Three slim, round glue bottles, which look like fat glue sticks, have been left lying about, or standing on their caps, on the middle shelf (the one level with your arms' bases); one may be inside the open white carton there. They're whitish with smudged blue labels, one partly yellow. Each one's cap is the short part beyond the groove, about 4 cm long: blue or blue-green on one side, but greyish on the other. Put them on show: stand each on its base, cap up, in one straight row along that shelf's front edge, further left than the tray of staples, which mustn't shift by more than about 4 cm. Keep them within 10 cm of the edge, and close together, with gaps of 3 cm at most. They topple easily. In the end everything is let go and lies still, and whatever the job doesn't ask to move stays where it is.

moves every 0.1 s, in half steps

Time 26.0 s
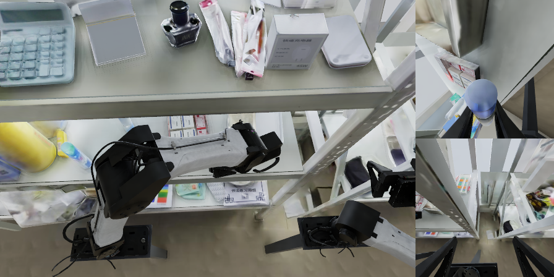C564 R603634302498554584600498504095 L502675325464582544516552416034

L403464538560440464490
L403466538561440462490
L401466538563440460490
L401466538563442460490
L401466538567442462490
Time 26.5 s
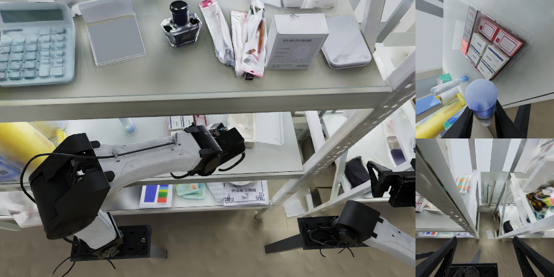C564 R603634302498554584600498504095 L482669328463575555550566444034

L401466536567444462490
L400466534568444464490
L396466529570444464490
L396468525570442466490
L394470521570442468490
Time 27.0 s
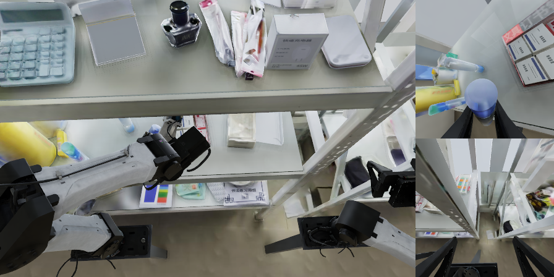C564 R603634302498554584600498504095 L459664330455561565577563494034

L395474517570442468490
L393476511570440470490
L393480505572440471490
L394484499572438471490
L394490491572438473490
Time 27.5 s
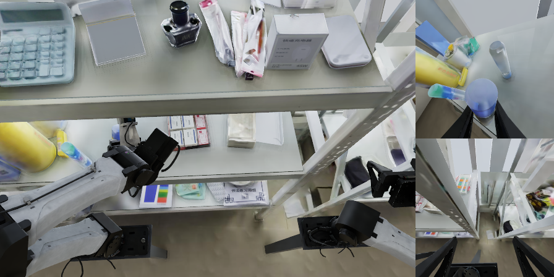C564 R603634302498554584600498504095 L437663329440548564580542543034

L397492487572438473490
L409502484568444478490
L419508481563450480490
L447516489551464487490
L466516496541474493490
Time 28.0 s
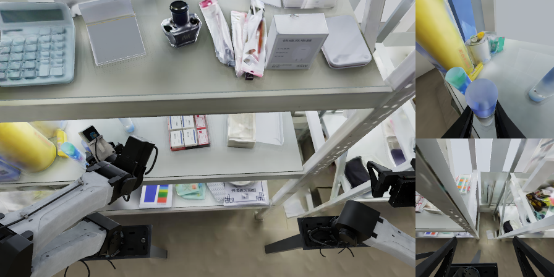C564 R603634302498554584600498504095 L421668324427539556565516574034

L484512503530484496490
L490510503522488499490
L490502501518492501490
L490498499516492503490
L490494499512492503490
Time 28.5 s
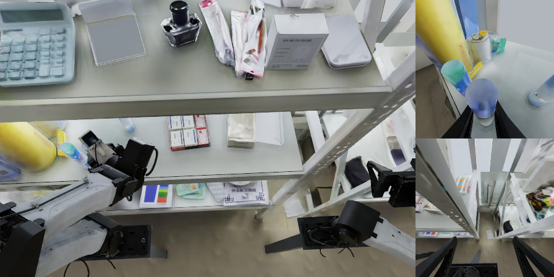C564 R603634302498554584600498504095 L421670325426537557564509576034

L488492497510492505490
L488492497510492505490
L488494497510494505490
L490496497508494505490
L494498498504496504490
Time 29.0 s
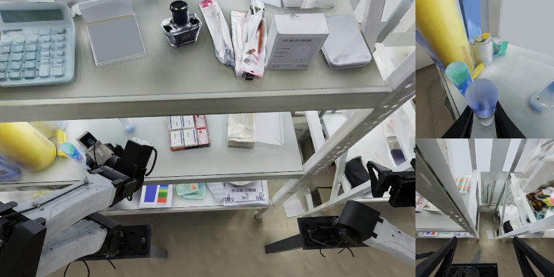C564 R603634302498554584600498504095 L420670325425534556562507578034

hold
hold
hold
hold
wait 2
L502500500500500498526
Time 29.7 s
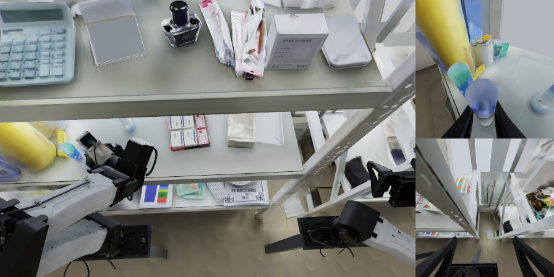C564 R603634302498554584600498504095 L419669324424532556561507579035

L502500500500500500526
L502500500500502500522
hold
hold
hold
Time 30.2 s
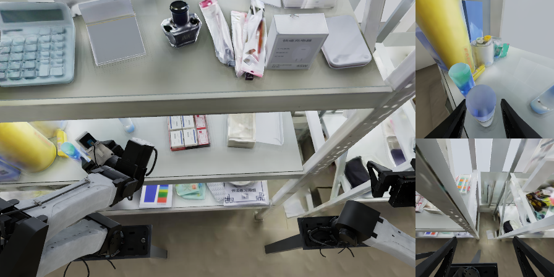C564 R603634302498554584600498504095 L419669324423532556560506580058

R486504499496492502500
R470506500492484503500 L504502498
R440512496486466505500 L506504496496500498500
R412516494480450505500 L506504494
R385518487474438504500 L508502495
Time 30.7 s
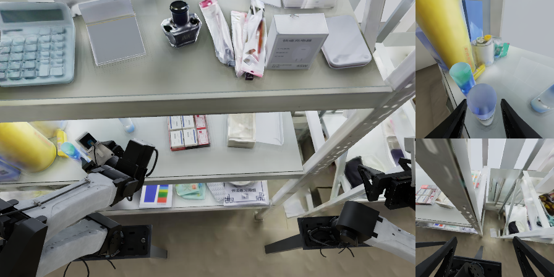C564 R597636301487557581599501516095 L419669324423532555560507579058

R369520479470432504500 L510500495
R355518473470432504500 L510500493
R346514468470432504500 L510500493
R337508473476442502495 L509498493
R331504481480448501495 L509496491
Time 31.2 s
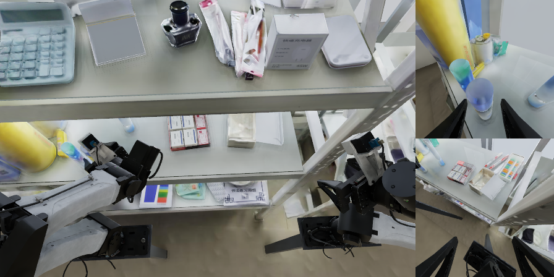C564 R572639298459572557584505554093 L421670323424534556561507579058

R330506497488466501500 L509494491
R337506517494482502500 L509494489
R344506528502488504500 L507494488
R349506534506490506500 L507492486500498502500
R361502537509492511500 L509488487
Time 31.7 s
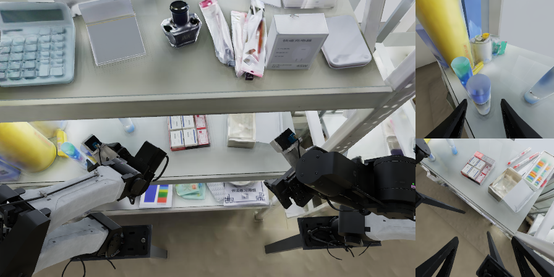C564 R541646301460580545576500565090 L424669322425534556561505579058

R371496542511494513500 L509486485500500500500
R377490546513498513500 L509478483498500498500
R380482550517500515500 L507470480498502496500
R380482554519502517495 L503458484501506490500
R386486557519502515495 L497452486501510486500
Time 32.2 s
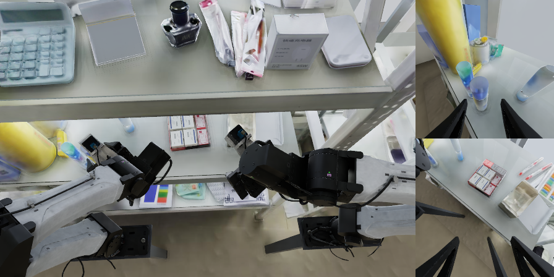C564 R522651307460579547575497567088 L426664321427535559563500578058

R386486559519502517500 L489446491501518484500
R386484563519502517500 L486448495497524486500
R384482561521502519500 L480450501495530488500
R382482560521502519500 L484454505495536492500
R382482558521500519500 L489458511498542496500
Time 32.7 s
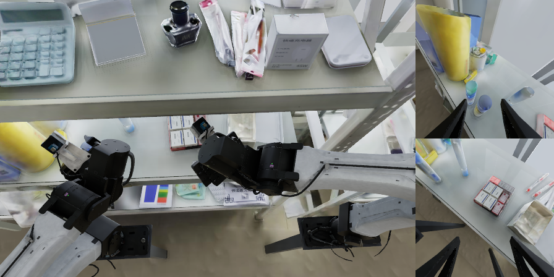C564 R500655317457573554575496566086 L420648319439536570568478570058

R382480560521500521500 L499458516502546500500
R382480560523500524500 L511468519504544504500
R380480560523500524500 L521476523504542506500
R368482564524498526495 L529490524502536504500
R357480569524498528495 L529496522500528502500
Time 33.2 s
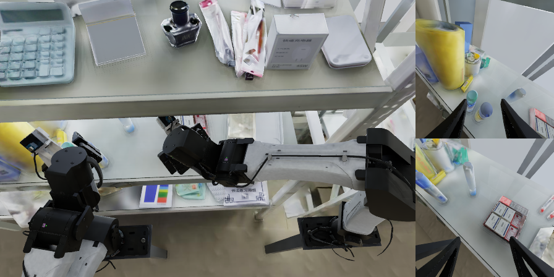C564 R480657326451564559575496566083 L417642319448534579577477560058

R351482573526498532495 L525496518502520500500
R351484573528498534500 L519496515502514498500
R363490573526498532500 L515494513504510498500
R375494572524498530500 L513494513504510498500
R408494564519500521500 L511496509504508498500
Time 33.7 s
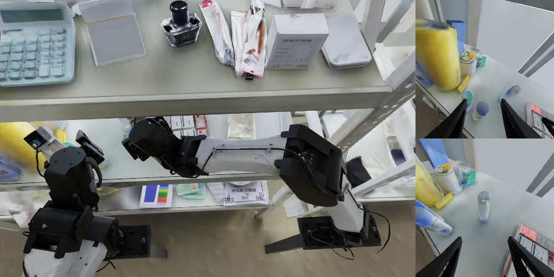C564 R451661340441547565574499568079 L419642320454534582581478554058

R434492554515500517500 L508498507
R464488534509500511500
R477486519507498509500
R483488509506498506500
R486492507504498504500
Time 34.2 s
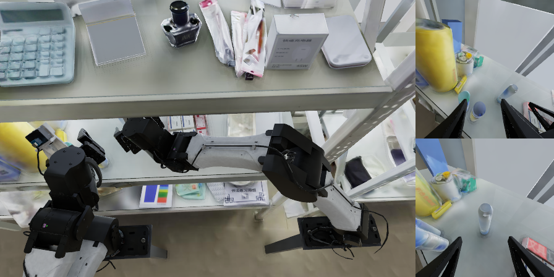C564 R446661345439542567574500567079 L420642321456533584582477552058

R486492505504498504500
R488494505
R490498505
R494502504
R496500502
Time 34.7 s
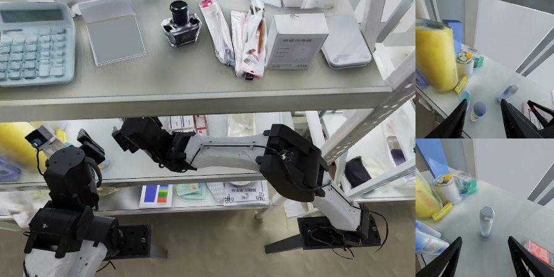C564 R444661345438540568574499567079 L420642321456533584582477552058

hold
hold
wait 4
R493506508
R489510515
R478526531
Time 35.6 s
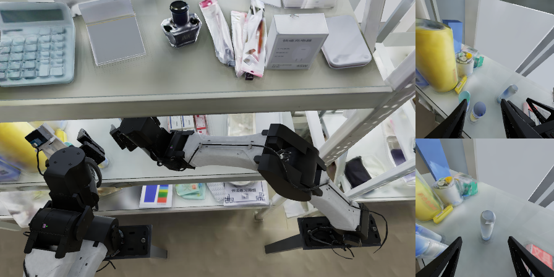C564 R442660347437538568574501568079 L420642321456533584582477552058

R473542540
R471548542
R472546536
R478534523
R483524513
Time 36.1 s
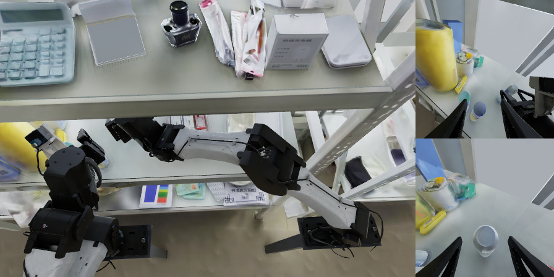C564 R436665355437537568574502567079 L420642321456533584582477552058

R494520504498498494475
R500520500498500494475
R504524498496500494488
R506522498496500494500
R506522498496500494500
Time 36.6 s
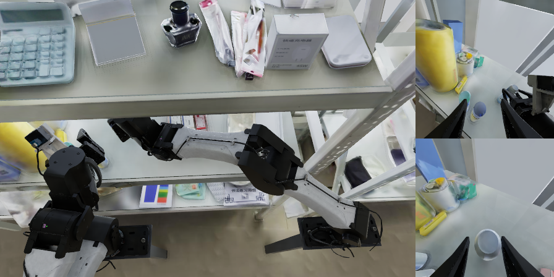C564 R435665356437537568574501568054 L420642321456533584582477552058

R506520498496500494500
R504520498498500494460
R504518498498500494460
R502514498498500496465
R502512498498500496470
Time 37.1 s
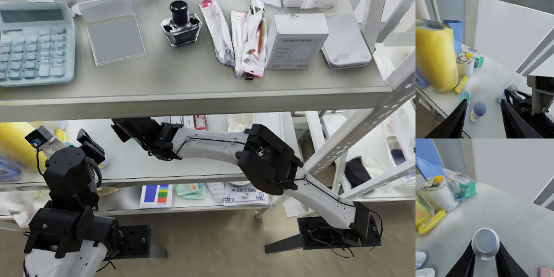C564 R435666356437538568574501568031 L420642321456533584582477552058

R502512498498500496470
R502512498498500496470
R502512498
R502512498
R502512498
R502512498
R504512498
R504512498
R504512498
R502510498
R504512498
R502510498
R504510498
R504510498
R504510498
R502494502498500502490 L510500503498508500500
R500478504498498506490 L518502503496516502500
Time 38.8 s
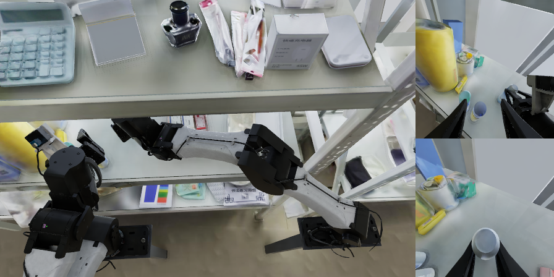C564 R435666356437538568574501568031 L420642321456533584582477552058

R497474516495496522490 L540502507492534505500
R494470528494492536490 L559502510489550509500
R496466536493490550490 L581504511487564513500
R498464538492488556490 L596502510485574515500
R506460532494486560490 L604500507487582515500
